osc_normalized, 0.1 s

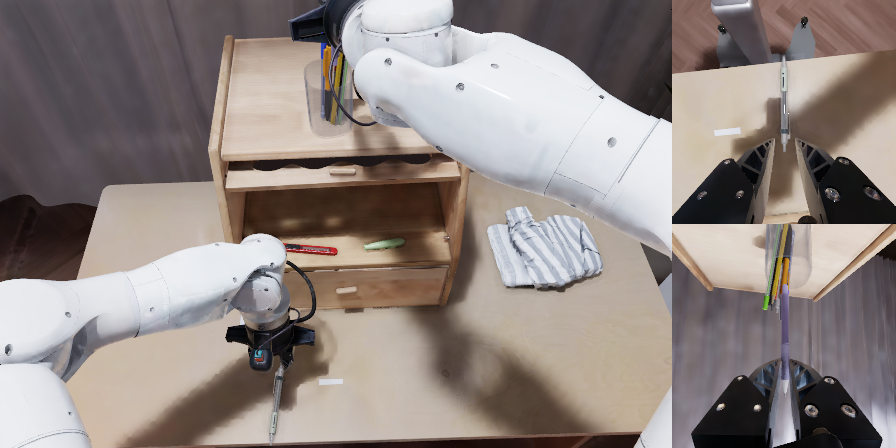R 623 8 605, 91 23 -34, -25 97 0, 8. L 374 129 55, -17 1 -99, 6 100 0, 22. Camera 9 -3 983, 58 2 -81, 0 -100 -3

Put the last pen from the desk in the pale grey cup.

[-0.003, 0.002, -0.065, 0.000, 0.000, 0.000, 1.00, -0.005, -0.007, -0.037, 0.000, 0.000, 0.000, 0.48]
